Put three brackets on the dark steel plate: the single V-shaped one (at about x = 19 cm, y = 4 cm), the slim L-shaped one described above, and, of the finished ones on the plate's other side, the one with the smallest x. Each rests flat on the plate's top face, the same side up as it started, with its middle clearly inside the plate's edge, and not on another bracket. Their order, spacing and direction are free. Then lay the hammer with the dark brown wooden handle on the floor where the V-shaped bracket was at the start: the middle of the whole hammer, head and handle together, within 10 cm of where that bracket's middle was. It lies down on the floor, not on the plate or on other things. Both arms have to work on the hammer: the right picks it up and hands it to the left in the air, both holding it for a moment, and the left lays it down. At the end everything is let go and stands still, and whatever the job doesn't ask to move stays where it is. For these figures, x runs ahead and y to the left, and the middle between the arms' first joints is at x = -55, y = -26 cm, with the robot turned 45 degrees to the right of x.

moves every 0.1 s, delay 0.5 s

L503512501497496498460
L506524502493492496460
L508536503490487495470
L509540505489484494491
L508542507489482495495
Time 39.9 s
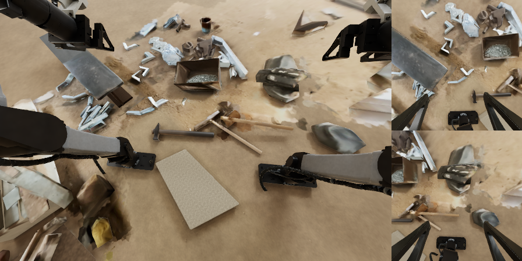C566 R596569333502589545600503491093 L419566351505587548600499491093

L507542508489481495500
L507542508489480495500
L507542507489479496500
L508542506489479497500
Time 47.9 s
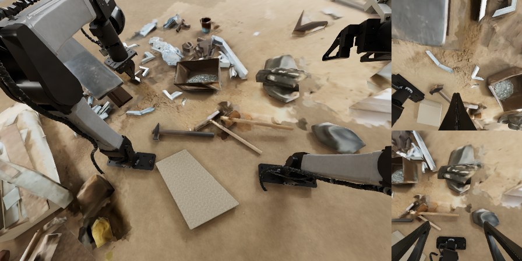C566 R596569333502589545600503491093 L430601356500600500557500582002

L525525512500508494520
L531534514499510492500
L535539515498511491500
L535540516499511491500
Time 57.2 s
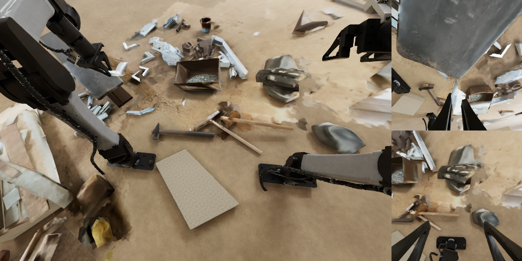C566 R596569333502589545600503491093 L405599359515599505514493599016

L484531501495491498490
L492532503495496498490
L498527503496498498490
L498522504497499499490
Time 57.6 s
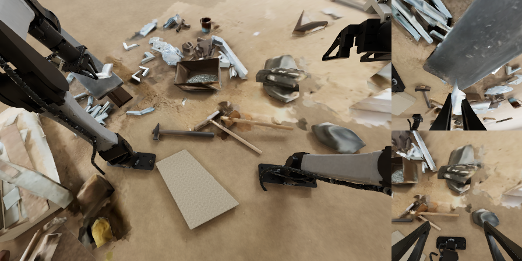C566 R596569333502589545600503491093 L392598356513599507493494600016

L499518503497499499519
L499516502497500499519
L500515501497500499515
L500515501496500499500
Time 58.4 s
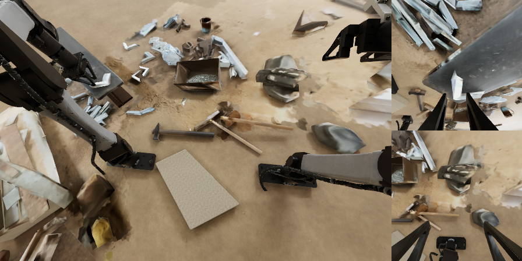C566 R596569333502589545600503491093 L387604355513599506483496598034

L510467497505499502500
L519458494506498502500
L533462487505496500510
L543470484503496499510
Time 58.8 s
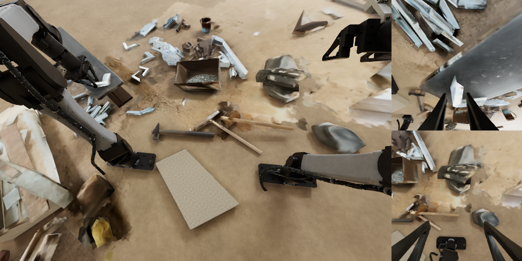C566 R596569333502589545600503491093 L386607355514599503482499598034

L548482481501495496506
L549492480498494495500
L547499482499493494500
L546502483500492494500
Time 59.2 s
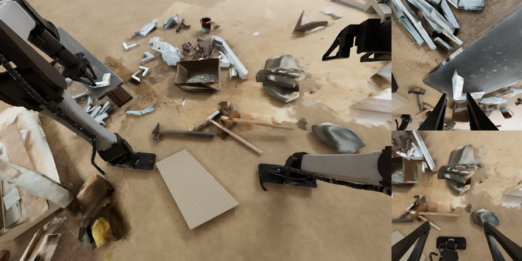C566 R596569333502589545600503491093 L388603355512599506481497598037

L543508485501492495500
L540512490503491495500
L535519494504491495500
L531524497504491495500
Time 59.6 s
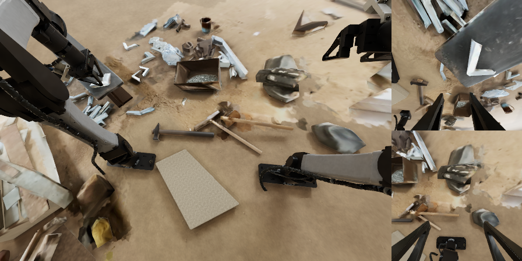C566 R596569333502589545600503491093 L402599350513599506478497598044

L525528500505492496500
L521527503506492496500
L515518506507494497500
L512513508508495497500
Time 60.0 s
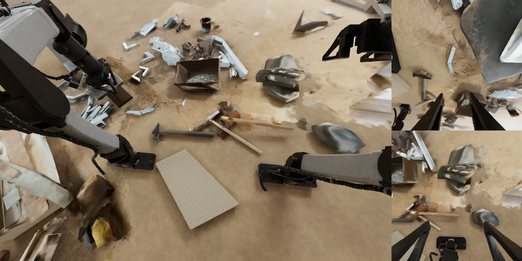C566 R596569333502589545600503491093 L415604343516599503473502596044

L511510509508496497500
L511511506506497497500
L510509506505497497500
L509504506505498497500
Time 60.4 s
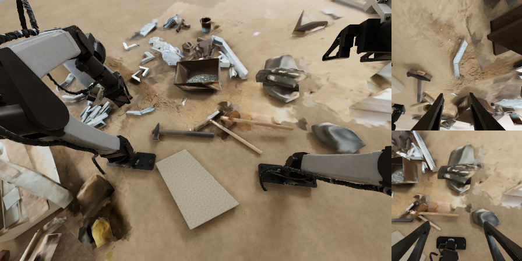C566 R596569333502589545600503491093 L422616340519598502467505594044

L508502505505499497500
L508501504504499497500
L509502503504499497500
L509502503504499497500
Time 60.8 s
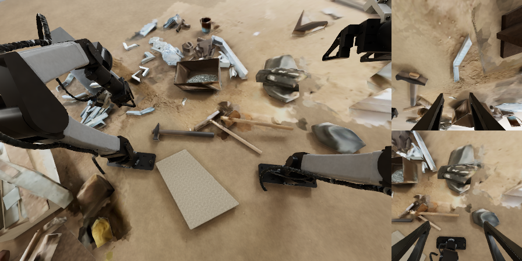C566 R596569333502589545600503491093 L425622340519598505463503593044

L509502502504500497500
L508500503504500498500
L507497503504500498500
L506494504504500498500
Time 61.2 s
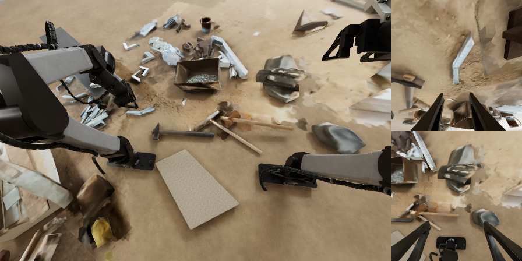C566 R596569333502589545600503491093 L425625341520598507461502592044

L505493503503500498500
L505494502503500498500
L505494502503501498500
L504494502502501498500
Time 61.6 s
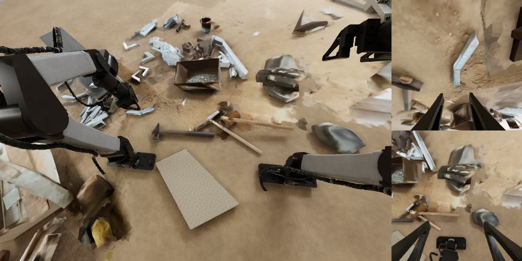C566 R596569333502589545600503491093 L427628340520598507460501592044

L503497501
L502498500
hold
hold
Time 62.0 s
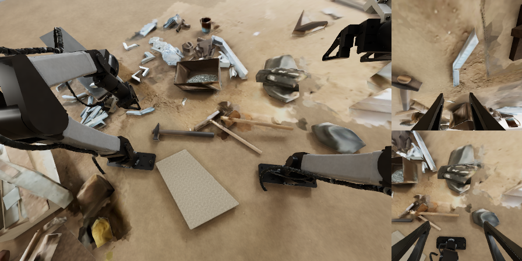C566 R596569333502589545600503491093 L427627341520598509460500592044

hold
hold
L501508501
L503518502500499500500
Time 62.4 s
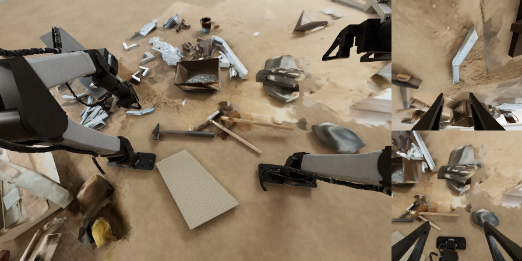C566 R596569333502589545600503491093 L428626341521597510460499592044

L504529503
L504538501
L502537503500497500500
L501532506502497500500
L499525507503497500500
L499520506
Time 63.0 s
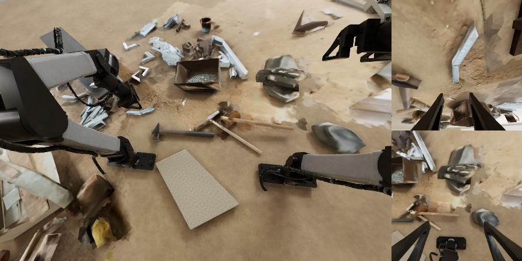C566 R596569333502589545600503491093 L429628341522597510461499592044

L499515504
L499511503
L499509501500499500479
L499508499499499500479
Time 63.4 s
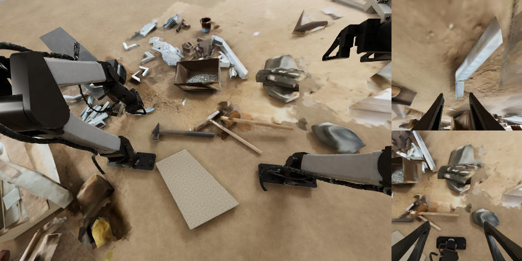C566 R596569333502589545600503491093 L430638340522597509460501592044

L500508498498499500488
L500508497
L500507497
L500506498
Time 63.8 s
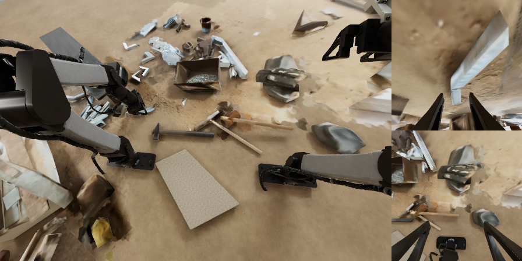C566 R596569333502589545600503491093 L430640342522597512460498591040

L500504498499499500482
L499502499500499500482
L499501499500500500491
L500501499500500500492
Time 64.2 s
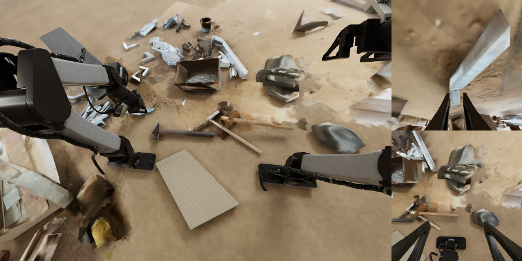C566 R596569333502589545600503491093 L430641342522597511460499591024

L500501499500500500492
L499490499
L500479499
L498458500500499500490
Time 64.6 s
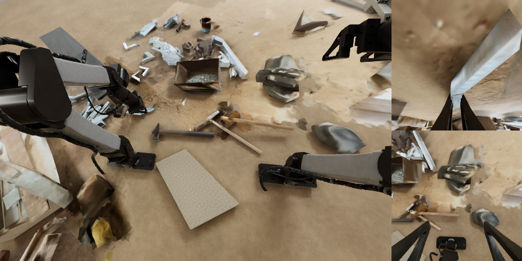C566 R596569333502589545600503491093 L430642342522597511459499591015

L497439504501498501490
L493426507501496501490
L492425502498495500490
L490429495495494500490
L489430491494493500490
L490437489494494500490
L491443488494494500490
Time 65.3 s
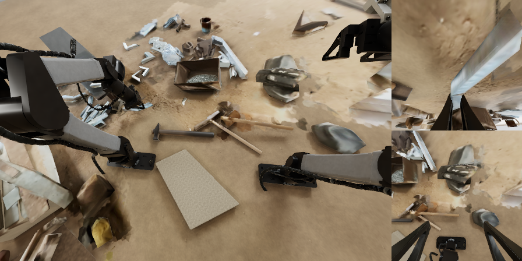C566 R596569333502589545600503491093 L429631344522597513458497591015

L494465486493496500490
L497483486493497500490
L498496487494498500490
L498497492496499500490
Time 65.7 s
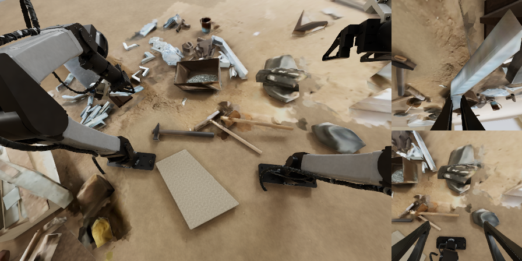C566 R596569333502589545600503491093 L427609349521596517454495588015

L497496495
L497496496
L497495498
L498495500
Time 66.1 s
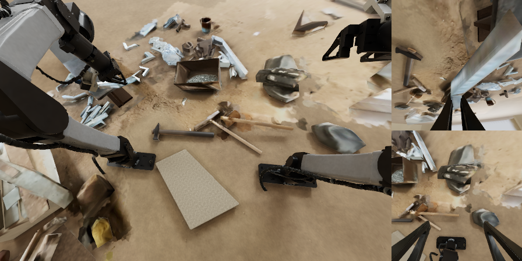C566 R596569333502589545600503491093 L426598347521597515451497587015

L499497500
hold
hold
hold
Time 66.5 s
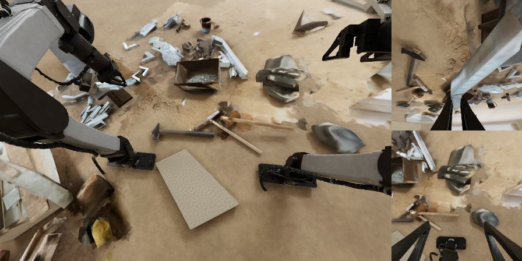C566 R596569333502589545600503491093 L425598346521597512450500587015

L489500508501498501490
L478500516501496501490
R488505498499497499460 L468500524501495501490
R476510496498493497460 L465501527502496501490
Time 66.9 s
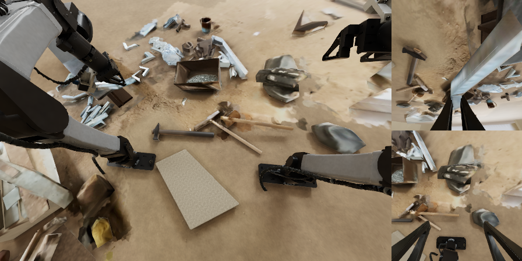C566 R596569333502589545600503491093 L425597345521597512450500586015

R465515494497490496474 L465501526502497501490
R463513493498490495495 L466501526502497501490
R465512494499491494500 L466500527503497501490
R466513495499491494500 L466501527502497501490
R466514496498492494500 L466501526502496500490
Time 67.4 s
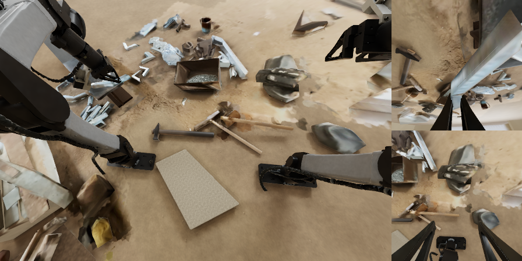C566 R596570333501589545600503492074 L419597349520597514445500584015

R466514496498492495500 L466501527502496500490
R466514496499492495500 L466502525501496500490
R467515496499492495500 L467502525501496499490
R466516497499492495500 L468506524501496499490
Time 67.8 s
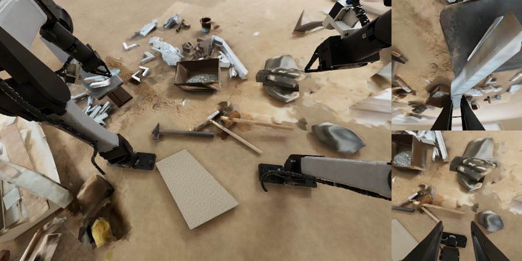C566 R580576330497592539599499510049 L406597359518597516439498579015

R465516498499492495500 L469510524500496498490
R465518499498492495500 L477520518498497498490
R464519499498492495500 L485529513497499497490
R464518499498492496500 L495530506496500497490
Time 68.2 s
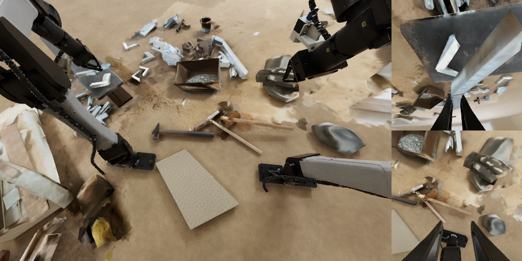C566 R567581328496594535597495525049 L393597368516597520434495575014

R464518498498492496500 L498526505498501498490
R464518498498491496500 L500519504
R463519498498491496500 L500515503
R462519498498490497500 L500510504500501499519
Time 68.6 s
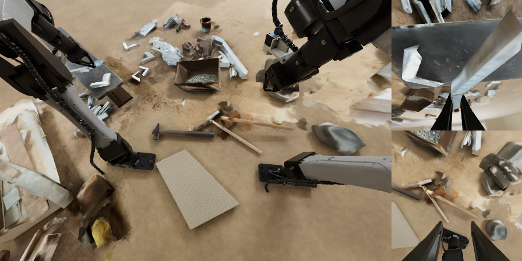C566 R554586326495595531592492539049 L382601375515597520430496571014

R462518498499490497500 L500509503500501499519
R461516498499489498500 L500497503502501500515
R459514498500489498500 L500485503503501501500
R458513500500489499500 L490474502505504504500
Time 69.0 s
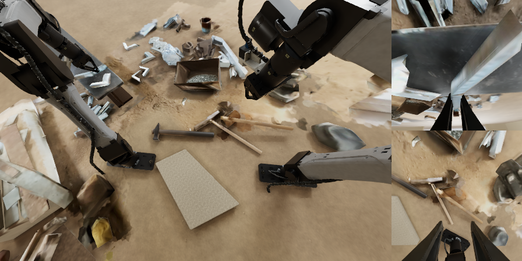C566 R542591324495596527586491550049 L382607375516597517430500571014

R457512500500488500500 L480466499507508507500
R457512499499488500500 L469476494505512509512
R456513498499487500500 L462491490502515511512
R455513496498486500500 L459504490499518512507
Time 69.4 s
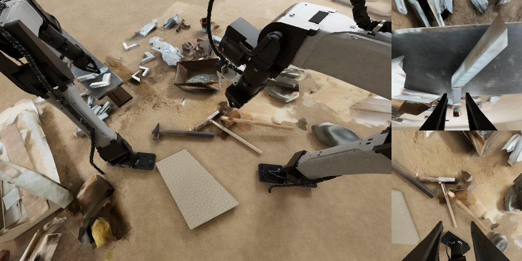C566 R528599321495598521577490563049 L381607376516597517430499571032

R455514495498485500500 L458510491498520513500
R455514495498485501500 L456511493498522514500
R455515495497484501500 L455511494499523515500
R455515494497484501500 L455513495498523515500
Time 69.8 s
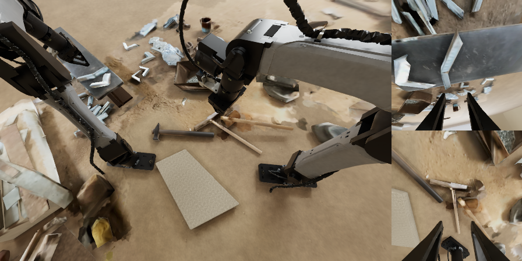C566 R517604320495598519570489571049 L376597377510596525433488573038

R455516494497484500500 L455517496498524515500
R456516492497484500500 L455521499497524515500
R456516492497484500500 L455524500497524514500
R458517491497483500500 L456527502496524514500
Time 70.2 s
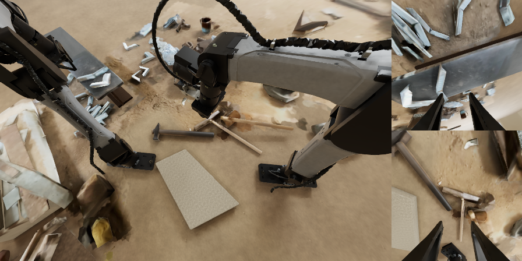C566 R504609319494598516559490580049 L362597373503597524446481582044

R458517491497483500500 L458530502495523513500
R460518490496483499500 L460532502495523512500
R463518490496484499500 L463532502495522511500
R476514490496488498500 L471523504497517510500
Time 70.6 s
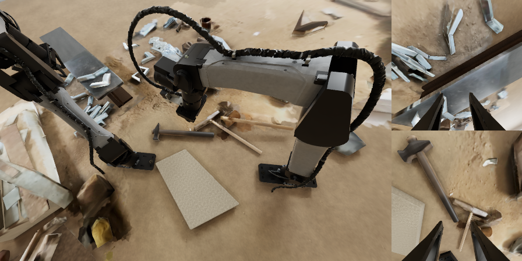C566 R488615317491599512545493589049 L348603368496598520469480593044

R482512490496489497500 L474519504497515509500
R485510490497490497500 L477516505498513508500
R484510491497491498500 L478518505498512507500
R488512490497492497500 L479518503498510506500
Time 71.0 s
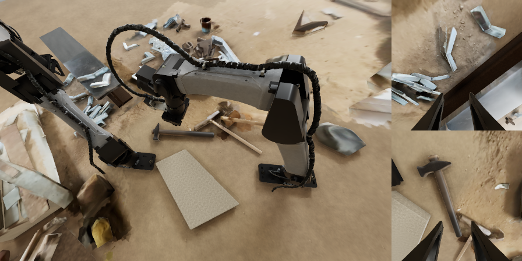C566 R473620316488599509531495595049 L338612366491598515490484598044

R493511490496493497500 L483513504499507506500
R494510492497494497500 L484509505499506506500
R496508492497495497500 L485508506500506505500
R494508492497495497500 L486510505500506505500
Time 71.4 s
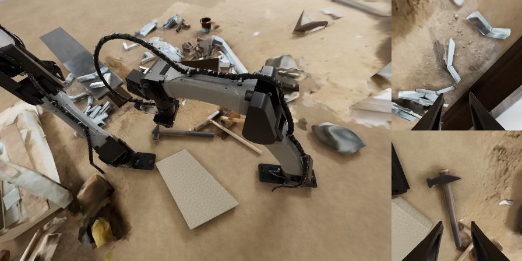C566 R465623315486599507522496597049 L332618366488599512504488599044

R494509491497494497500 L487512504499505504500
R495510491497494497500 L487512503499505504500
R497510491497495497500 L488513503499504503500
R500508492497496497500 L490510504500503503500
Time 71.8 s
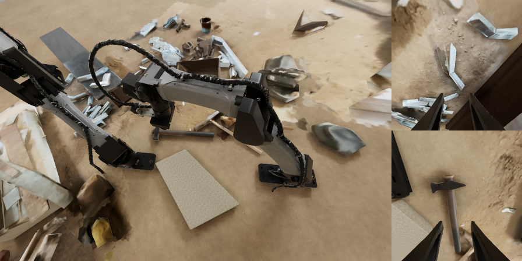C566 R461624314486599506517497598049 L328621365486598511511491599044

R501507493497497497500 L491506505501502503500
R502506493497498497500 L492503505501502504500
R502506494498498497500 L492503506501502504500
R502507494498498497500 L492503506501501503500
